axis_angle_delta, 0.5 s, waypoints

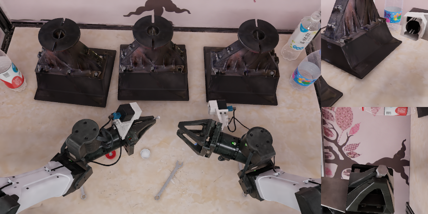R 272 -67 179, 35 94 -2, -1 -1 -100, 50. L 297 20 172, 51 -85 -14, -85 -52 5, 4. Camera 2 1 873, 43 -1 -90, 1 -100 2

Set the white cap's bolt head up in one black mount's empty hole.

right position: -0.2 0.1 0.4; rotation: 0.52 -0.57 0.64 1.3; gripper: 4.8
left position: -0.4 -0.2 1.5; rotation: -0.61 -0.75 -0.26 9.9; gripper: 0.0
